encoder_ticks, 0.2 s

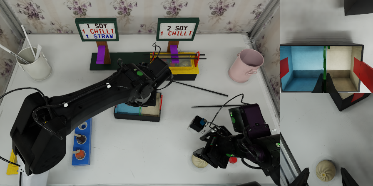R joints 11 51 35 -56 -24 -40, 159 -199 102, 21 47 -86, 84 -54 -9, 52. L joints -48 121 100 -55 -12 -41, 338 -11 79, 31 -2 -95, -8 -100 0, 3. Camera 8 -9 717, 49 0 -87, 0 -100 0
2173,2626,2450,1409,1770,1591,52,1508,3428,3181,1426,1913,1576,3

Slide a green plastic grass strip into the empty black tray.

2383,2544,2395,1356,2026,2031,53,1508,3423,3178,1427,1913,1578,0
